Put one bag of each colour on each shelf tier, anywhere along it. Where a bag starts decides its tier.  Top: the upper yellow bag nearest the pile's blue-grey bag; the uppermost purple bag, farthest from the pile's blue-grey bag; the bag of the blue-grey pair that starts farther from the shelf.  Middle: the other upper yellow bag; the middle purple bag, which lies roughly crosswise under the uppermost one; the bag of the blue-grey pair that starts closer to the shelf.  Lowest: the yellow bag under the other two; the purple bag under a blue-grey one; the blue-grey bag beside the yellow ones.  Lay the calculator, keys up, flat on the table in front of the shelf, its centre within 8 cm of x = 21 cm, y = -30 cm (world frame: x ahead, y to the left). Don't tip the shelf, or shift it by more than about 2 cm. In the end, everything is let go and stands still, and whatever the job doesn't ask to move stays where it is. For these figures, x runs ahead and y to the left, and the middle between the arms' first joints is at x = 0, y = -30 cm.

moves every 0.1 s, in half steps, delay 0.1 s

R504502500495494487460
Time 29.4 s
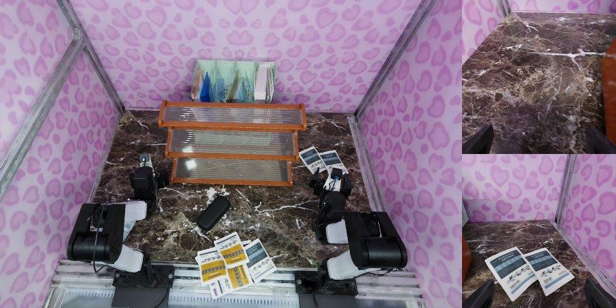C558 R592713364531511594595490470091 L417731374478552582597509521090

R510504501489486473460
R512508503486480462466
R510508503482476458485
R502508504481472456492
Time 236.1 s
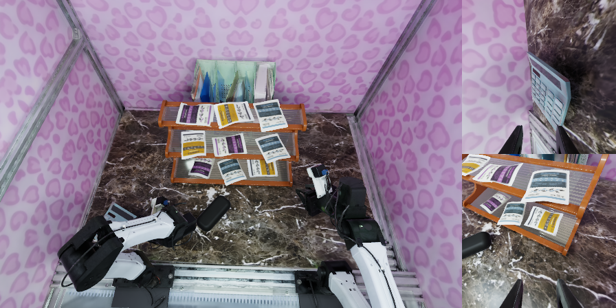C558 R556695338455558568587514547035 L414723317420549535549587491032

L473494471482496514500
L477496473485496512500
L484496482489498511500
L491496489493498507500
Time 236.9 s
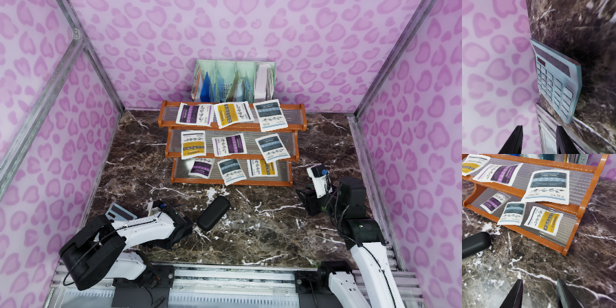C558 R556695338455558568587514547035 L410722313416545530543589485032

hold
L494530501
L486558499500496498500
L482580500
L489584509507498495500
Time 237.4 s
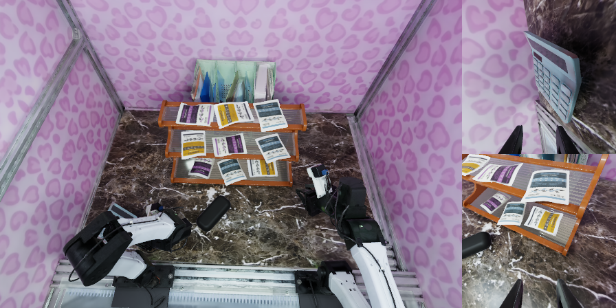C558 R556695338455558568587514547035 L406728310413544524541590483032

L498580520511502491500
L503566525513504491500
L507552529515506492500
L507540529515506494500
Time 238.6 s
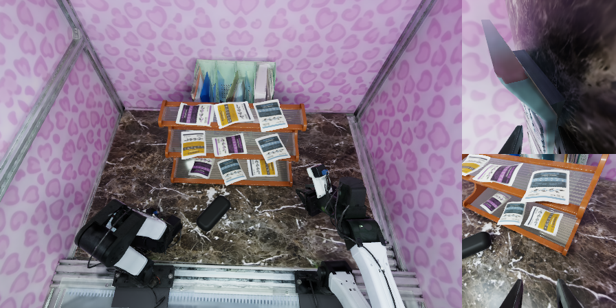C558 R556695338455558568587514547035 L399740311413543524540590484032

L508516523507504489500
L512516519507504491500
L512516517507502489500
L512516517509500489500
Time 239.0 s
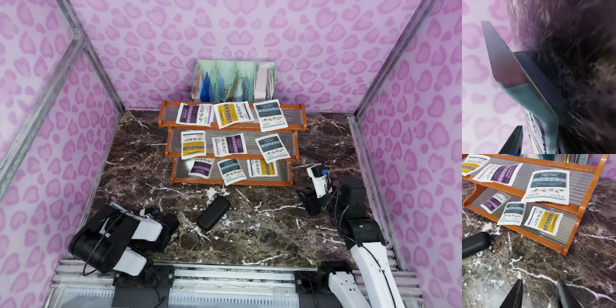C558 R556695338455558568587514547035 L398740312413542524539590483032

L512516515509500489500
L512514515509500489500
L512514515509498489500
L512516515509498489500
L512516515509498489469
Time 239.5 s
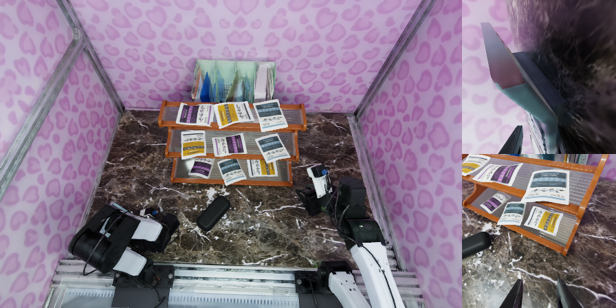C558 R556695338455558568587514547035 L397740312413542525538591482032

L512516515511498487469
L508506515511500491486
L507502511505500492487
L503490506501500494487
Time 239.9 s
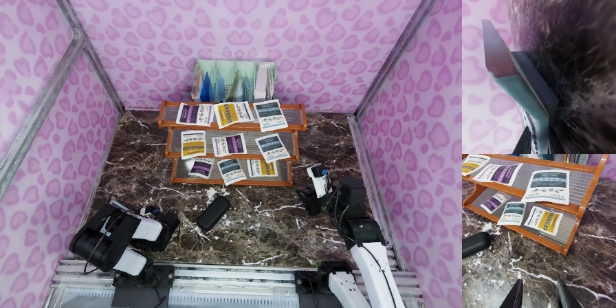C558 R556695338455558568587514547035 L398741314414543526541590488014

L502478502
L508446499496502500490
L515416496495502506490
L517390492499502512490
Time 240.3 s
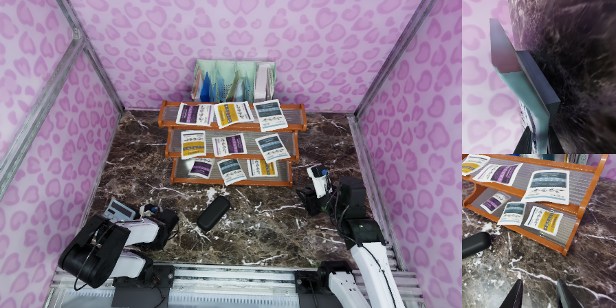C558 R556695338455558568587514547035 L400737315416547527546588489013

L512378483498500518490
L496408477496498520491
L484434476496496520492
L482458482496498518493
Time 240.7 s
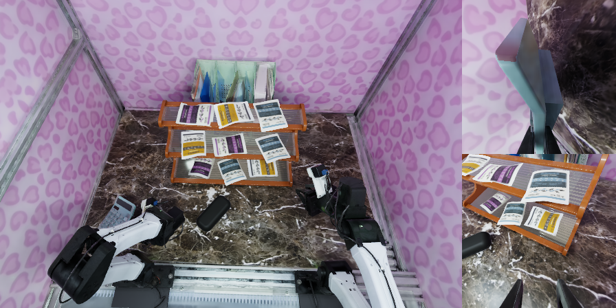C558 R556695338455558568587514547035 L404725315416547527546588490009

L489466493499502514493
L492470501501504512493
L493472505503506512493
L495474508503506510493
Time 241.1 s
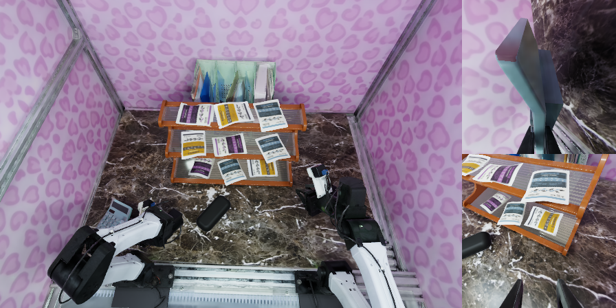C558 R556695338455558568587514547035 L402723312414545523544589489009

L497478510503506510493
L497484508501506508493
L497490506501504506493
L498496504
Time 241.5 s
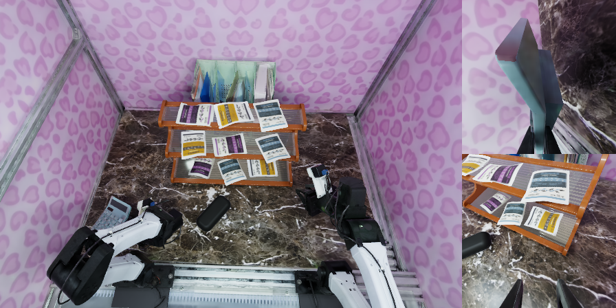C558 R556695338455558568587514547035 L402721313413542526541591489009

hold
hold
hold
hold
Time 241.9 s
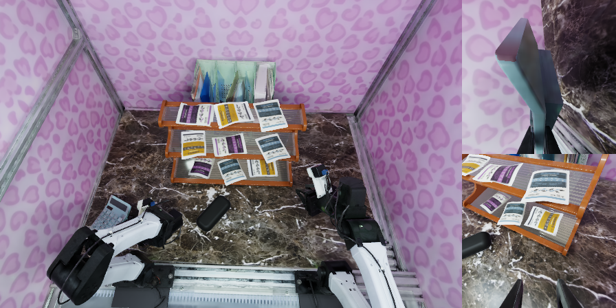C558 R556695338455558568587514547035 L402720313413541527539591489009

hold
hold
hold
hold
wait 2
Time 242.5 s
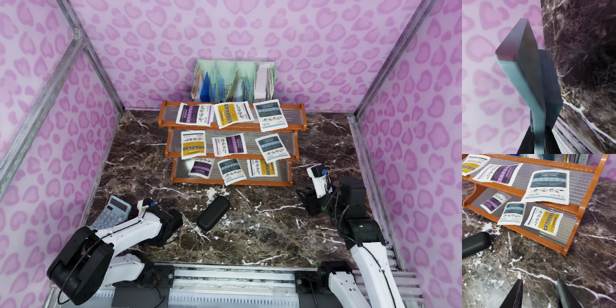C558 R556695338455558568587514547035 L402720313413541527539591488009

hold
L514498503498516498493
L527492507498532496493
L537488510496544496493
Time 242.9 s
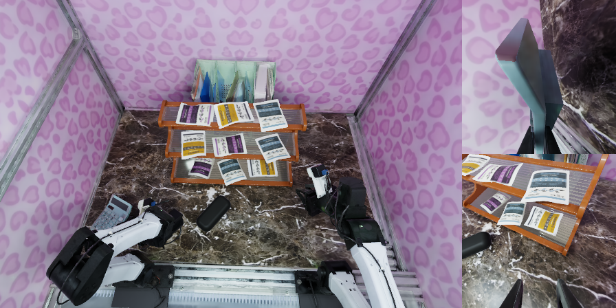C558 R556695338455558568587514547035 L403720314414541531540591488009

L534486506492546499493
L532486501487546505493
L534484502487546505493
L542482504487548505493
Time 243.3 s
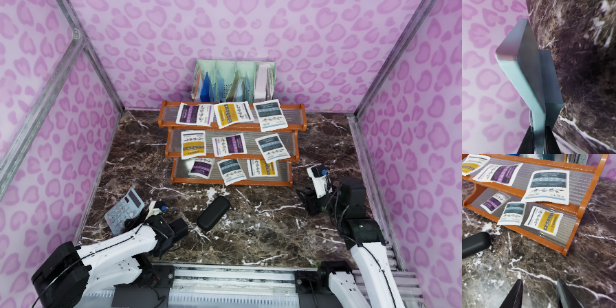C558 R556695338455558568587514547035 L411718317428544553539590478009

L549480509487546505493
L563476513487546505493
L575472516488546503493
L555480510490532501493
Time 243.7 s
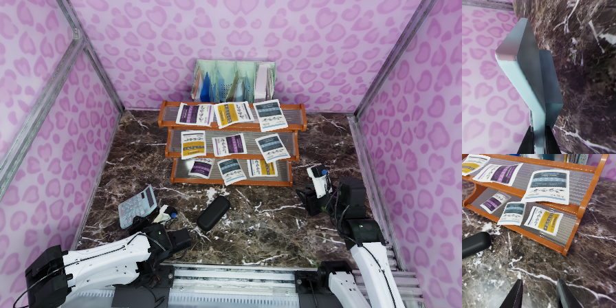C558 R556695338455558568587514547035 L422714320447546571530589465009

L556484506492530501493
L566486505492534499493
L562488505492530497493
L572488504493532493493
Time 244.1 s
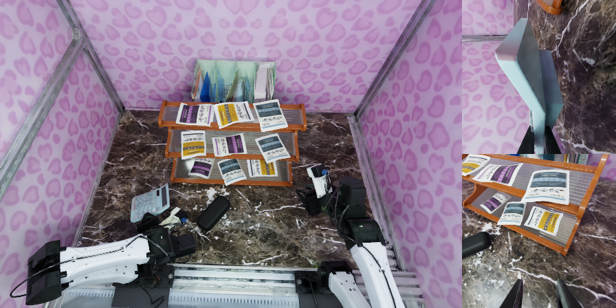C558 R556695338455558568587514547035 L431711321460547579520588457009

L580492503493534493493
L576494500495532493493
L583496497495532491493
L589498493495534491493
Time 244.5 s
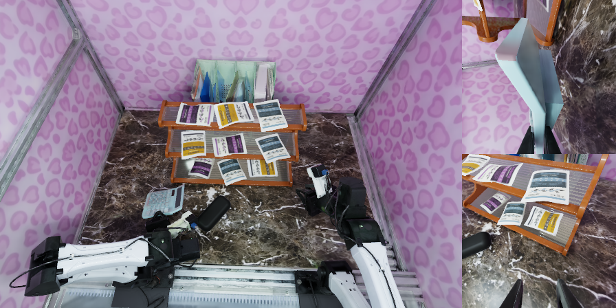C558 R556695338455558568587514547035 L441709322473548583512587453009

L585498493495532491493
L593498492495530489493
L600498489495530489493
L608496485495532487493
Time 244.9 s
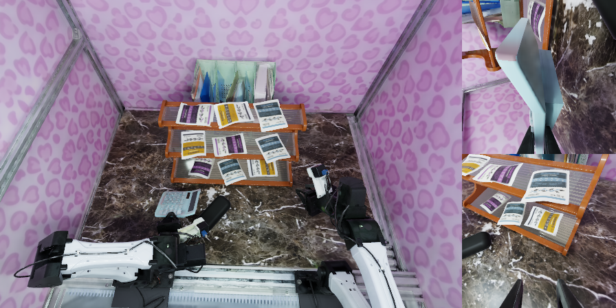C558 R556695338455558568587514547035 L451709321485549586502587451009

L612496486496532485493
L614496486496530485493
L616496484496530485493
L594494486496522483493
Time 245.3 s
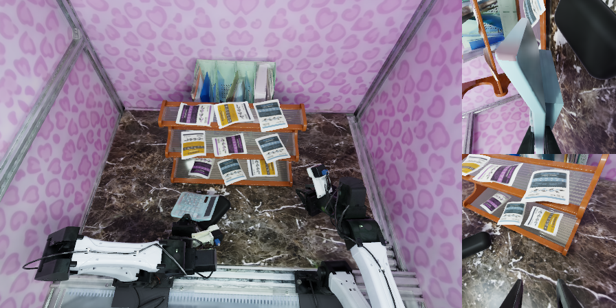C558 R556695338455558568587514547035 L464709319498549587493587451009

L596492486498522484493
L602490485498522484493
L617490482500526484493
L596488486498520482493
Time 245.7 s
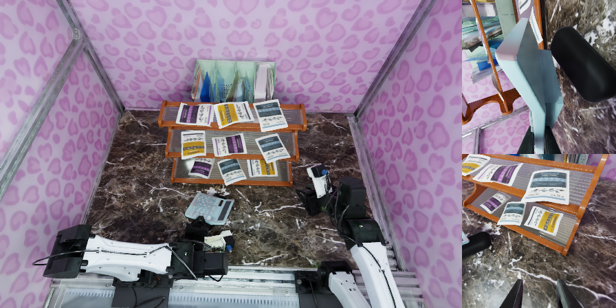C558 R556695338455558568587514547035 L477710317508549587485587452009

L598486486498520480493
L604484485500520480493
L621486481500524480493
L600486483498518478493
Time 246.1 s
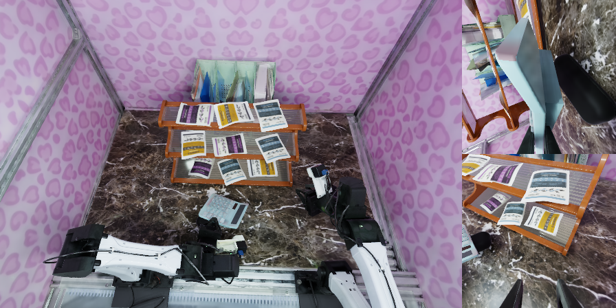C558 R556695338455558568587514547035 L489710316516548587480587455009

L596500484498516478493
L596518484500516478493
L596526482500516478493
L578540484498514478493
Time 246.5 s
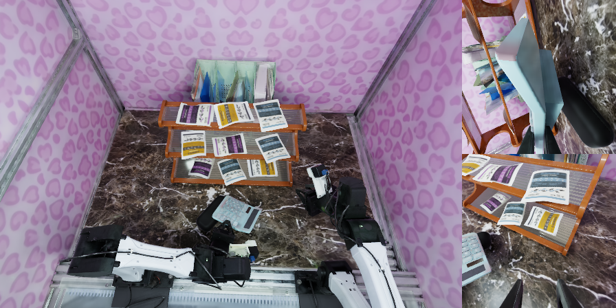C558 R556695338455558568587514547035 L499715315521546586477588459009

L558544488497510475493
L541548492495506475493
L535540492494504477493
L533530491494504477493
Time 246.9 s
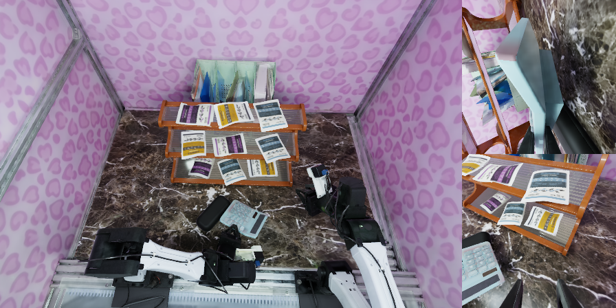C558 R556695338455558568587514547035 L502724314524545586476588460009

L533524491494504477493
L529522493494504477493
L527518493494504479493
L527514493494504479493
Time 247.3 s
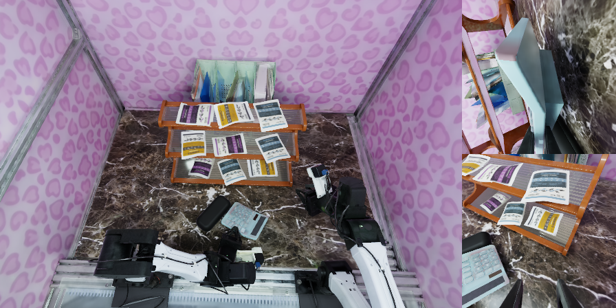C558 R556695338455558568587514547035 L502728314525545586478589460009

L527512493494502481493
L527514493494502481493
L523516492494502483493
L521516492494504485493
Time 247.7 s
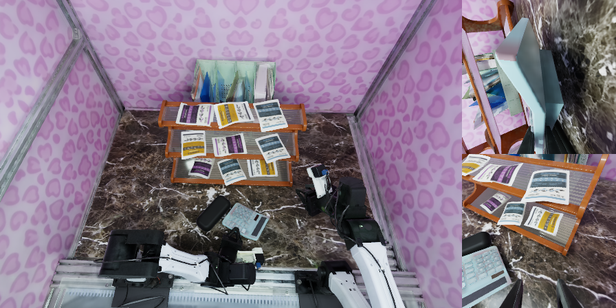C558 R556695338455558568587514547035 L504730314526543586480590461009

L517514492493504487493
L515514492491504489493
L515512492491504489493
L515512492493504489493
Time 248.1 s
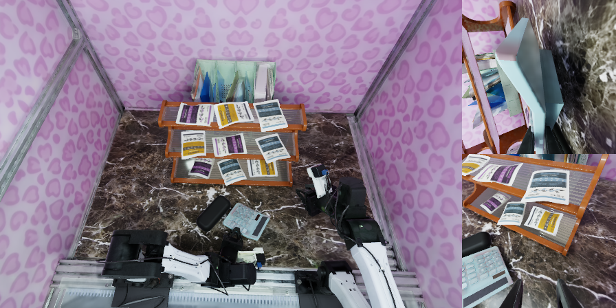C558 R556695338455558568587514547035 L504730315526543587482590461009

L515512492493504489493
L515512492491504491493
L513510491493504493493
L511510491492504495493
L509508493494504495493
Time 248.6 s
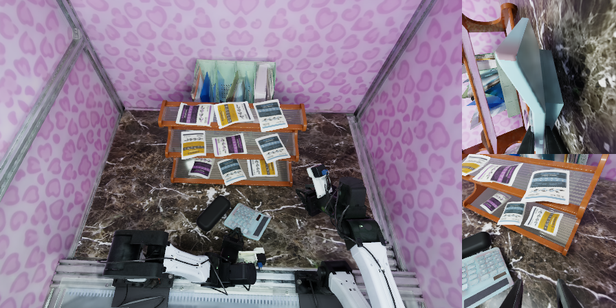C558 R556695338455558568587514547035 L505730314528543586485590460009

L505506494494504497493
L500506496
L500504496
L498504498
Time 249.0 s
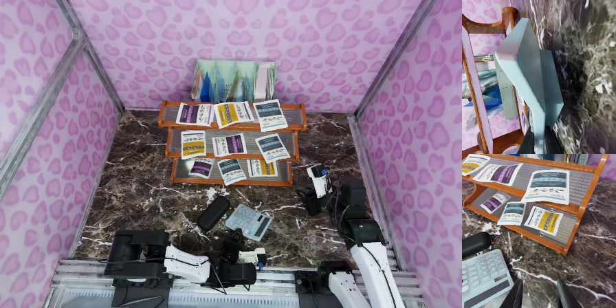C558 R556695338455558568587514547035 L506731314529543585487590459009

L498504498
L498504498
L498502498
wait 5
L498504500
L498502500
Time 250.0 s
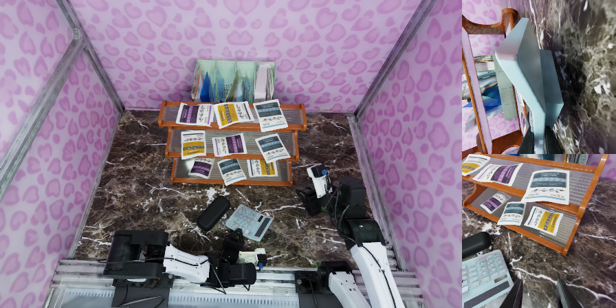C558 R556695338455558568587514547035 L506731314530544585487590458009

L496504500
L498502500
L496516500502500504532
L496530498502500504532
L496538500504498500523
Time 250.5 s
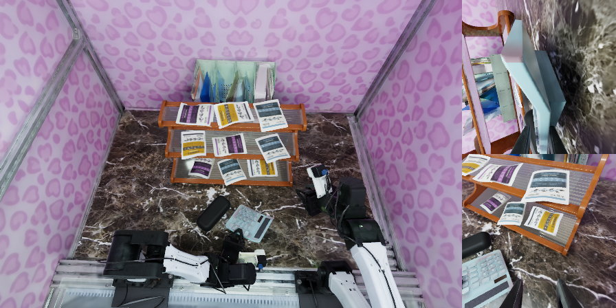C558 R556695338455558568587514547035 L506733313530547583483588456028

L503528506507494493500
L507504493510492483500
L504492478508492483500
L492482463506492485500
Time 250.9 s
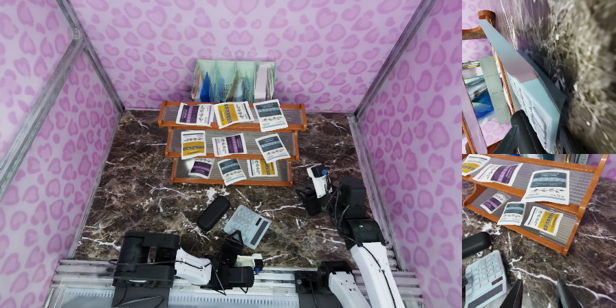C558 R556695338455558568587514547035 L504739310530548582479588457039

L480470458505490488500
L470426465505490488500
L465384474505488488500
L466346482508486483500
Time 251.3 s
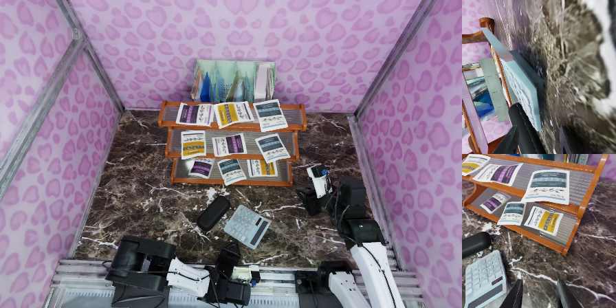C558 R556695338455558568587514547035 L500735301531550581476586456039

L467334486510486483500
L468384499513488489500
L473430511517488496500
L484462520517488496500
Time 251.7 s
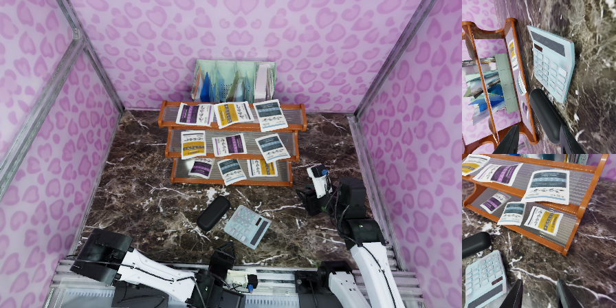C558 R556695338455558568587514547035 L496718297531552580479586453039

L500466516517490490500
L513464513516492484500
L517464512514492481500
L517466510514494481500
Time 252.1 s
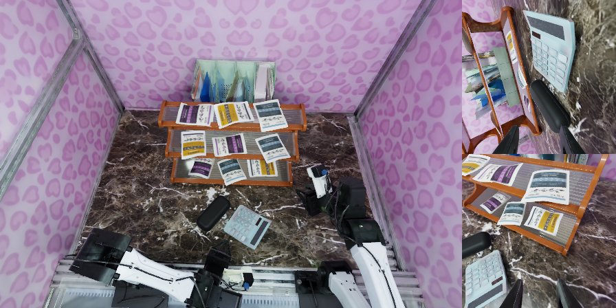C558 R556695338455558568587514547035 L494718298528551581478586453039

L513472509512496485500
L507480509511498491500
L505486507507498495500
L506492503
